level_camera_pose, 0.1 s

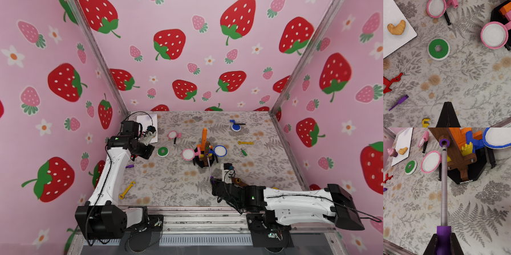R 102 755 277, -43 62 66, 86 49 10, 15. L -216 682 403, 22 89 40, 90 -2 -44, 0. Camera 886, -1 78 63, 100 1 0
R526689319457562566586549510015 L446671351522589540590498456000

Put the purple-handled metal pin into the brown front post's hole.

R525689321457562566587549510000
